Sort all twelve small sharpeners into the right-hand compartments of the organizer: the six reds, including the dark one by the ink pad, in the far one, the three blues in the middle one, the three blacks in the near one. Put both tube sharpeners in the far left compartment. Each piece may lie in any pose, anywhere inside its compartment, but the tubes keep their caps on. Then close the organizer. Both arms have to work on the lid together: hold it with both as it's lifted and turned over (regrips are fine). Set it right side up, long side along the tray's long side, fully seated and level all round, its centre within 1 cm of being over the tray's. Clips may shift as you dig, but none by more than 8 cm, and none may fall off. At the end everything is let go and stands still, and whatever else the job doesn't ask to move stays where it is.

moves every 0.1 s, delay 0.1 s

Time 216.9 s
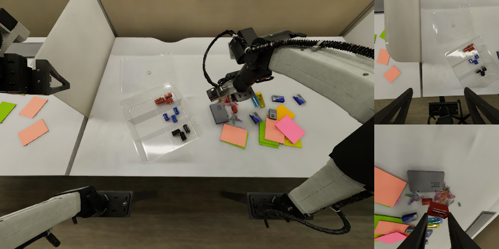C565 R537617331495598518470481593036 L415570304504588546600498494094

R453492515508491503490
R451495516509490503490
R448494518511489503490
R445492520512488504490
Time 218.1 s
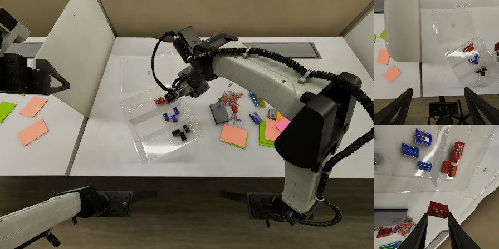C565 R496617340482593532441464573036 L415570304504588546600498494094

R441495520513489505490
R445497518511490505490
R451508515508492503490
R457519512505493501490
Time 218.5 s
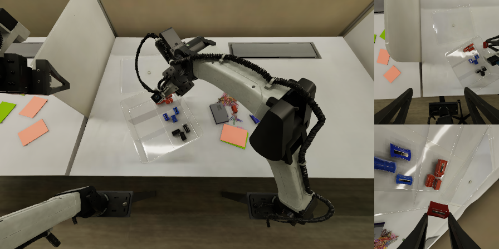C565 R482618344476590537435457563036 L415570304504588546600498494094

R469519508503495500490
R481526502500497498490
R488526499499498497490
R489523500499498498490
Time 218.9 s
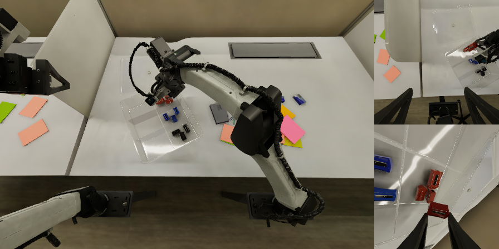C565 R475627347476590536433458561036 L415570304504588546600498494094

R488516500
R489514499501498499490
R489511499501498499490
R489512499
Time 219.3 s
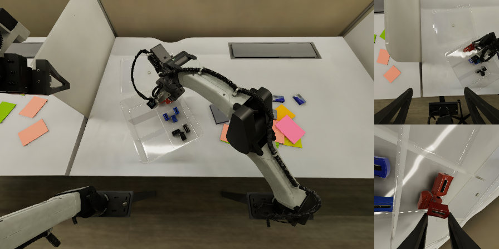C565 R475633347479592534432461562036 L415570304504588546600498494094

R489511499
R489499498502498501490
R488491499503498502490
R488491499503498502490
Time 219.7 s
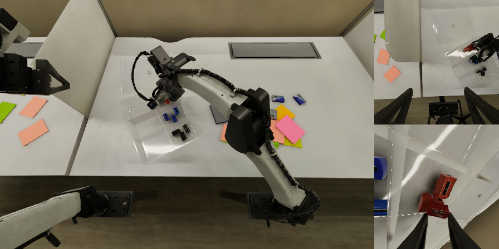C565 R475634347479592533431462562036 L415570304504588546600498494094

R488491499503498502490
R488492499503498502490
R488493499503498502490
R488493499503498502490
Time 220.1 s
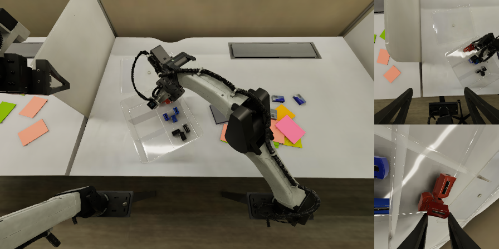C565 R475634347480592533431462562036 L415570304504588546600498494094

R488493499503498502490
R488493499503498502490
R488493499503498502490
R488493500503498502490
R489494500503498502490
R492498500
R496502501
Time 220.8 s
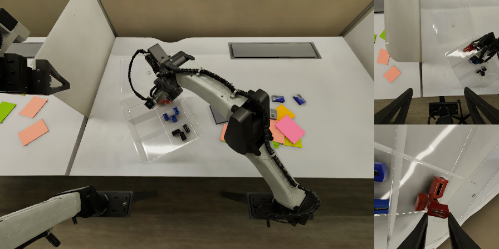C565 R473631346478591535431460560036 L415570304504588546600498494094

R497502501
R497502501
R497502501
R497502501
R497502501
R497502501
R497502501
R497502501
R497502501
R497502501501500501514
R498502502501500501509
R498502502501500501506
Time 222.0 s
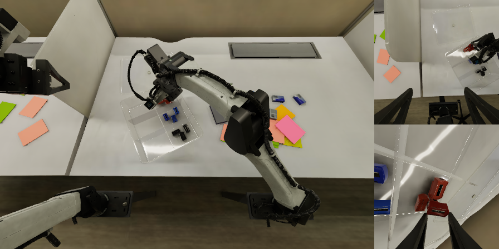C565 R473631346478591535431460560042 L415570304504588546600498494094

R498502502
R498502502
R499502502
R499502502
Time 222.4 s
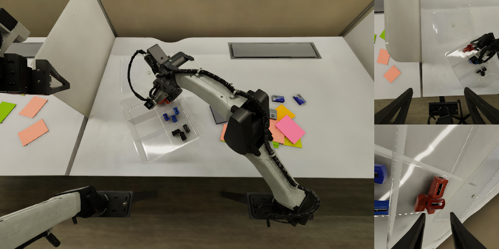C565 R473632346477591535431460560045 L415570304504588546600498494094

R499492501501500501500
R499480502502500503500
R499462502505500505500
R500444502507500507500
R504434500507504509481
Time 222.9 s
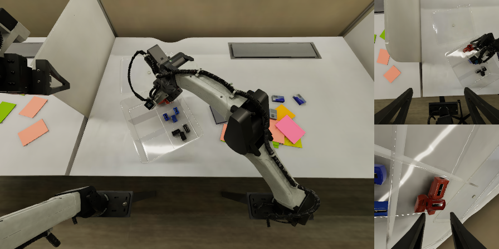C565 R473632346477591535431460560045 L415570304504588546600498494094

R509425499506507511481
R519436496502514511490
R527455495497519510500
R533475494492524509500
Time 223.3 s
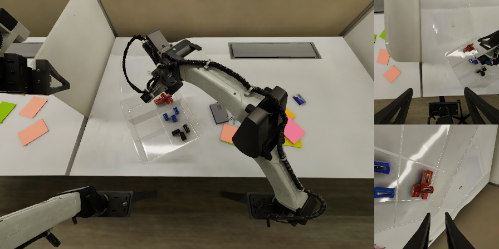C565 R474618345473588540437453562027 L415570304504588546600498494094

R535485497490527509500
R538486499489529510500
R538482498490530511500
R537478496491530511500
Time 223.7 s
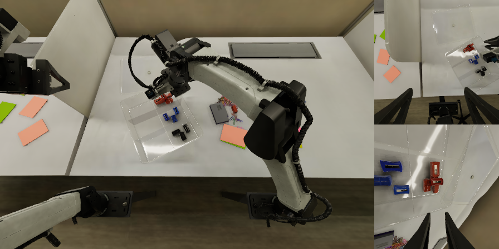C565 R483619343479591535454459579027 L415570304504588546600498494094

R536476494492530512500
R535477493492530511500
R535480493492530511500
R534481494492530511500
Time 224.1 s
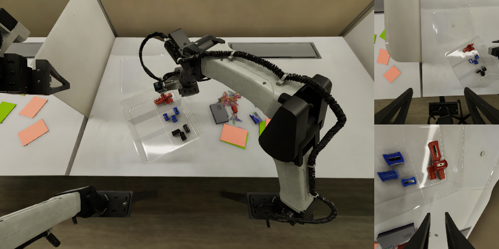C565 R493619342484593532480465592027 L415570304504588546600498494094

R535483492492530511500
R534483491492530511500
R534483491492530511500
R533483491493529512500
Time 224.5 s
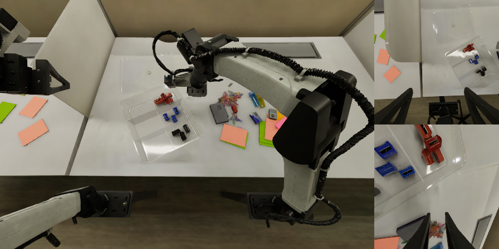C565 R502620340488595528507472596027 L415570304504588546600498494094

R533485489493529512500
R532486489493529511500
R530484491494529512500
R529485491495529511500
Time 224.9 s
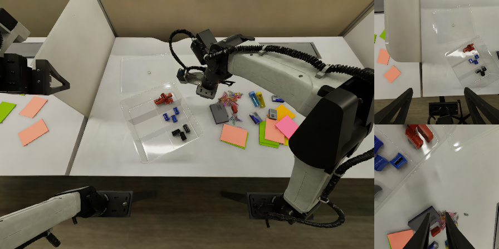C565 R513620338491597524534480592027 L415570304504588546600498494094

R530486489494529511500
R530486490495529511500
R530487490495529511500
R530488490495529510500
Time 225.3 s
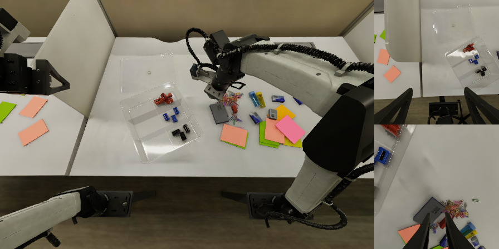C565 R522621337492598521558488580027 L415570304504588546600498494094

R529488490496528509500
R529488489497528509500
R530489488497528508500
R530489490497528508500
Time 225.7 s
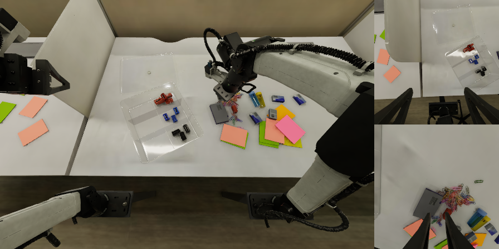C565 R531622335494598517577494563027 L415570304504588546600498494094

R529489491498527508500
R527497491496524506500
R525503490495520505500
R515500492497514505500
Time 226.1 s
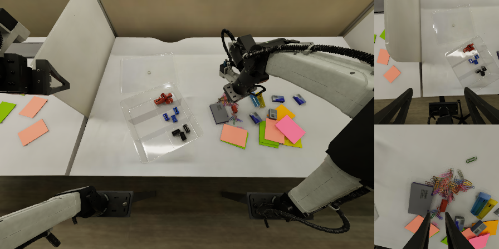C565 R541623334496599515590497543027 L415570304504588546600498494094

R511505492496509503500
R507508493495506503500
R506510494495504502500
R507514494494504502500
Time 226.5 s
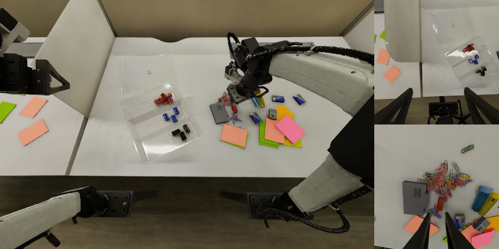C565 R544625333497599512593498537027 L415570304504588546600498494094

R506515493494504502500
R506515493494503502500
R505514493494503502500
R505513495494503502500
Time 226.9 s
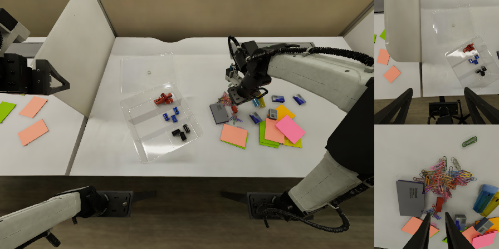C565 R545628332498600509594499535027 L415570304504588546600498494094

R505514495494502502500
R505513495495502502500
R504509495496502502500
R503506496497502502500
